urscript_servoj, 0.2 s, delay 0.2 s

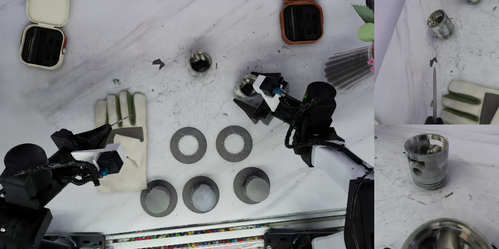R joints 3 111 42 34 -47 -27, 403 -156 42, 51 76 -40, 83 -56 -2, 75. L joints -13 59 42 -19 23 57, 296 164 193, 62 -56 -55, -78 -33 -53, 2. Camera 274 12 865, 5 -2 -100, -1 -100 2
servoj([0.0560, 1.9440, 0.7334, 0.5863, -0.8267, -0.4795]) # right
rq_move(53) # right
servoj([-0.2218, 1.0311, 0.7263, -0.3363, 0.4073, 0.9925]) # left
rq_move(250) # left

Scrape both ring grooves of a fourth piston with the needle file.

servoj([0.0554, 1.9441, 0.7336, 0.5888, -0.8270, -0.4804]) # right
rq_move(204) # right
rq_move(255) # left
